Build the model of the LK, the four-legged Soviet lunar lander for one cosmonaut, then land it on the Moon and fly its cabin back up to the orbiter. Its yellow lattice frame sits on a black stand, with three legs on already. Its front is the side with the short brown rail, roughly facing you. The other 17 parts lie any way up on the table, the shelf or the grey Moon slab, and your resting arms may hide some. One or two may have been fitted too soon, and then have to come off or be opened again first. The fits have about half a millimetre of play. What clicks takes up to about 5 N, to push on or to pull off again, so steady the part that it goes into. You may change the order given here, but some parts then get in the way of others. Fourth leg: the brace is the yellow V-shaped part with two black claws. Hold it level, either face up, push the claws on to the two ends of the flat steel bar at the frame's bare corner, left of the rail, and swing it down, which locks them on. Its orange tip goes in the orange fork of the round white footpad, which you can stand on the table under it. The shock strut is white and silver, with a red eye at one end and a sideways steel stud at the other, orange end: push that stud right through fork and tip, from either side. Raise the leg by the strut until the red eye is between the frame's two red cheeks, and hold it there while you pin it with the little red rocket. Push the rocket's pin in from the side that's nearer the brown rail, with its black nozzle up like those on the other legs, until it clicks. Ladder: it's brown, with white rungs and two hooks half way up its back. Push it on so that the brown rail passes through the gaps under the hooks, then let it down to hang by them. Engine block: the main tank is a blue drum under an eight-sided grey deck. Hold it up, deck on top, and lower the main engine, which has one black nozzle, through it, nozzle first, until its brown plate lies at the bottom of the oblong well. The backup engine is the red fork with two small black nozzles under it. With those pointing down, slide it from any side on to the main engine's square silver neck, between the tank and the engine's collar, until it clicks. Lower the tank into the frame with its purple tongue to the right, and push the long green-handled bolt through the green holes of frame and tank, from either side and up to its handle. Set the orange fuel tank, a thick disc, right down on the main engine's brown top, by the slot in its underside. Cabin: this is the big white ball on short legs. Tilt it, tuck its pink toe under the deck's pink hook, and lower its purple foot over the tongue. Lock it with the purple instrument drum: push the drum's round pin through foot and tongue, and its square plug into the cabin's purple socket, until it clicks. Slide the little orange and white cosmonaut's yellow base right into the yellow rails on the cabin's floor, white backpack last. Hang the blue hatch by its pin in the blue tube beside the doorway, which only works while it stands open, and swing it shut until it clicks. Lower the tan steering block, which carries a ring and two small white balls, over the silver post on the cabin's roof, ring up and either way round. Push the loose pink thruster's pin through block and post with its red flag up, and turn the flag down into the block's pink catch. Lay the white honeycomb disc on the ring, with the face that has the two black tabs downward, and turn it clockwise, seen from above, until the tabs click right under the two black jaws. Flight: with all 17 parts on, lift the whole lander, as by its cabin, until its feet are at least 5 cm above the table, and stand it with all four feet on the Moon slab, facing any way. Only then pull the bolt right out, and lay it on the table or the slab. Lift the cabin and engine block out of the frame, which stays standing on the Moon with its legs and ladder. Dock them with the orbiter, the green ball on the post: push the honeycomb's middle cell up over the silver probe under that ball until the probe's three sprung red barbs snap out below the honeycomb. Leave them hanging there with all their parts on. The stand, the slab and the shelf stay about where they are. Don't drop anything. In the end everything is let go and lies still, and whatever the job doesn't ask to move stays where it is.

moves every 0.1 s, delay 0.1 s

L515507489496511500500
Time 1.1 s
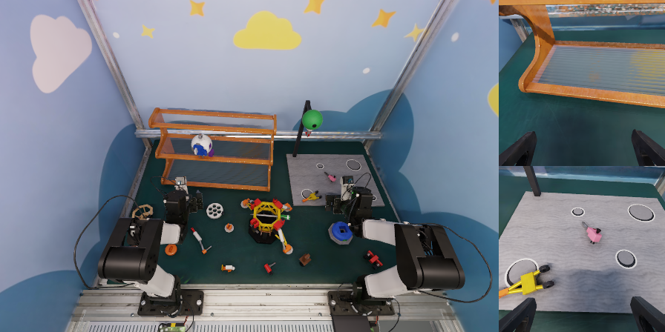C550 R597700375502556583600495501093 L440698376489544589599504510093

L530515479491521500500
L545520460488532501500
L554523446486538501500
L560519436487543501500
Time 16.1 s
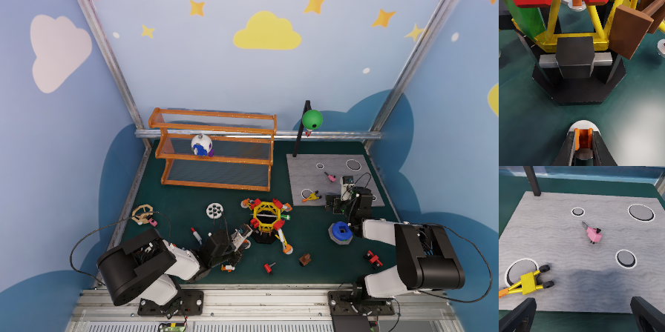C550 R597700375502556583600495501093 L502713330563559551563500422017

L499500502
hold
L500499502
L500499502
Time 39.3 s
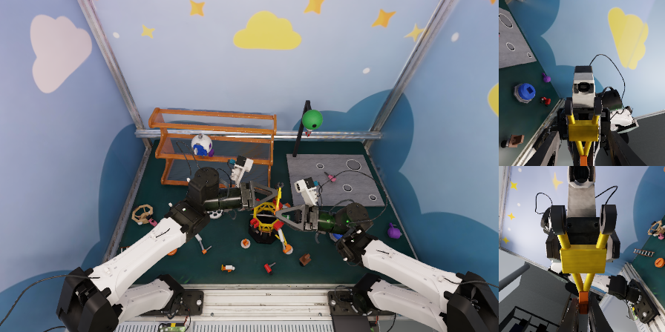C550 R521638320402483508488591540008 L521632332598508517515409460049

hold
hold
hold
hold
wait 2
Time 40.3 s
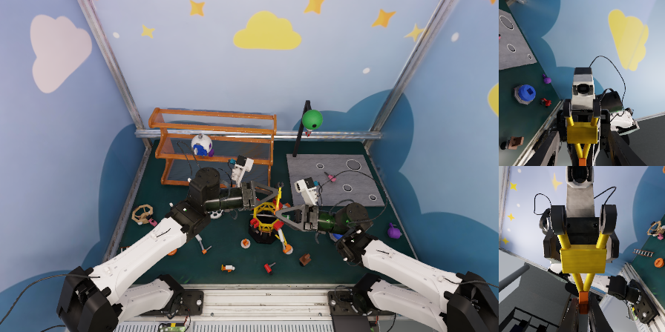C550 R521638320402483508488591540008 L522632333598508519515409460049

L506500501500501499500
L506500501
L506503502
L506503501
L505503500
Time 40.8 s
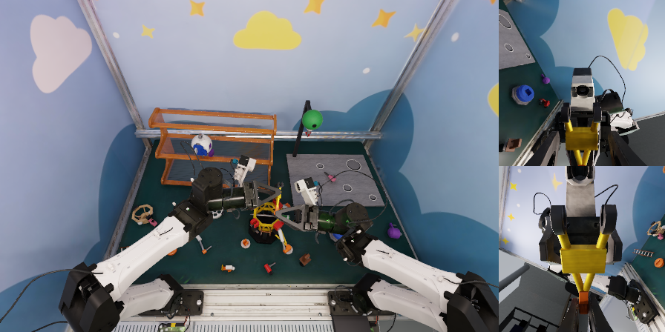C550 R521638320402483508488591540008 L524632333598507518514409460049

L504503501
L501503501
L500503501
L500503501
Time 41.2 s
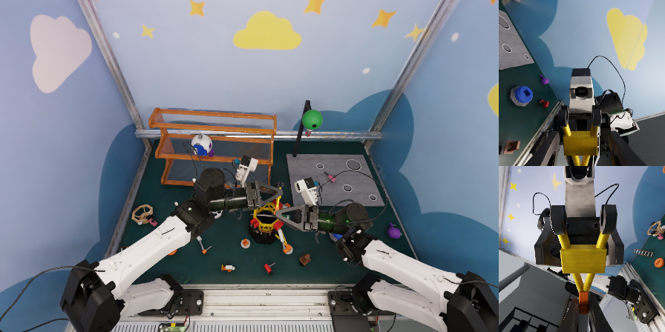C550 R521638320402483508488591540008 L525632333598507518513410460049

L500503501
L500503501
L500503501
L500503501
L500503500
L500503500
L500502500
L500502500
L500502500
L500502500
L500502500
L500502500
L500502500
L500502500
L500502500
hold
hold
hold
L500502500
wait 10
L500501500499500500467
L500501500499500500467
L500500500500501500481
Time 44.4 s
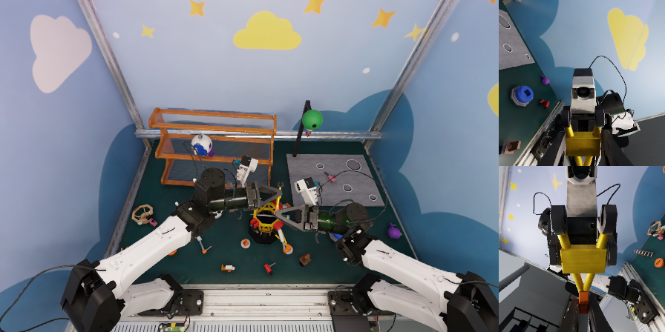C550 R521638320402483508488591540008 L525633333598507518514409460029

L500500499500501500487
L500500500500500500487
L500500500500500500487
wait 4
R500500500500500500519
R500500501500500500519
R500500500500500500516
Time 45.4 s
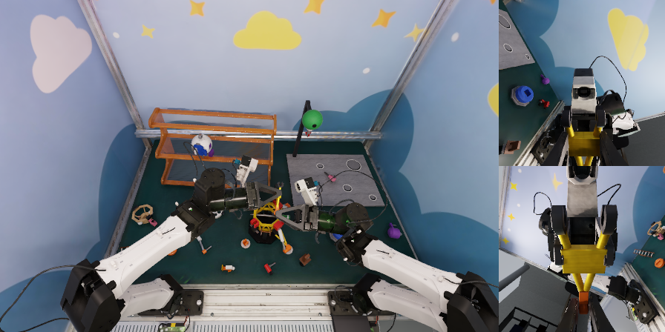C550 R521637320402483508487591540025 L525633333598507518514409460029

hold
R500502500
R500502501
R500502500499499500500
R500502499
R503504497499498500500
R507505496498497499500
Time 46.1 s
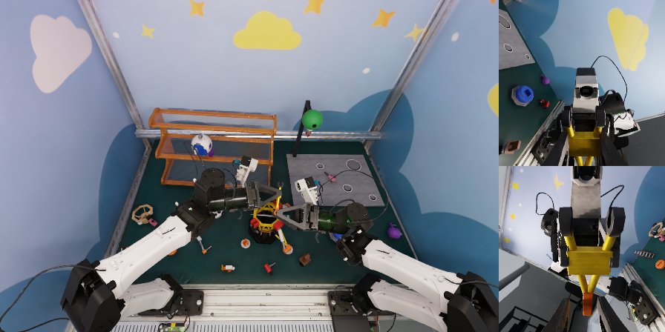C550 R521637320402482508487590541026 L525633333598507518514409460029

R515508494498496499500
R522510493498496499500
R524514493497497498500
R521514493497497498500
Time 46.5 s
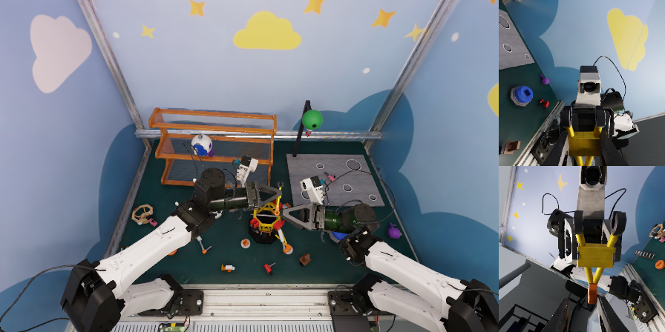C550 R527636320402481508486589543026 L525633333598507518514409460029

R517515494496497497500
R513517496495497497500
R511518497494497497500
R507517498494497497500
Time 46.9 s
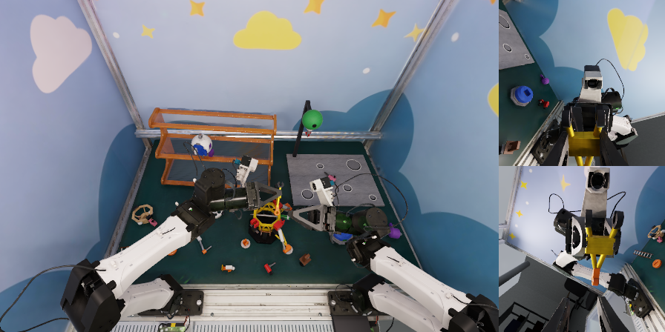C550 R532636319402481507486589544026 L525633333598507518514409460029

R506516498494498498500
R507515499495499498500
R509516500495500498500
R508515501495500498500
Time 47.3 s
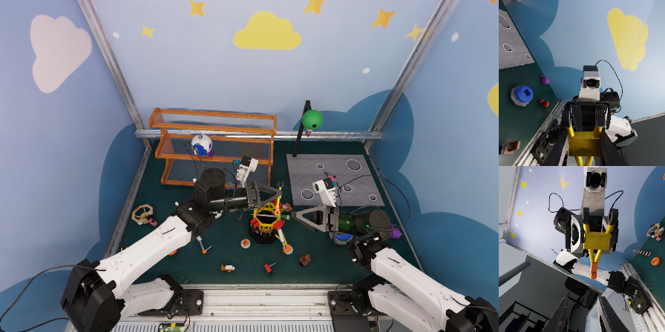C550 R534636319402481507486589544026 L525633333598507518514409460029

R505514499495499498500
R502514499494499498500
R501514499494499498500
R501514500494499498500
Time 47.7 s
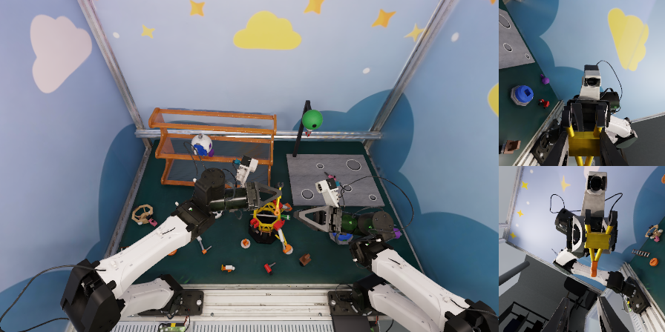C550 R535636319402480507486588545026 L525633333598507518514409460029

R501515501494499497500
R501516501494499497500
R501515502493499497500
R500515502493500498500
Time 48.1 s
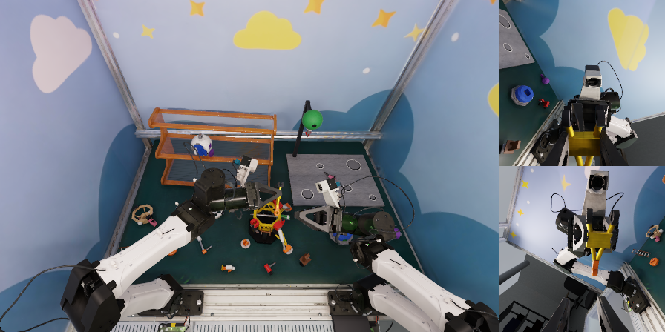C550 R535636319402481507486588545026 L525633333598507518514409460029

R500515502493500498500
R500515502493500498500
R500515502493500498500
R500515502493500498500
R500515502493500498500
R500513502494500498500
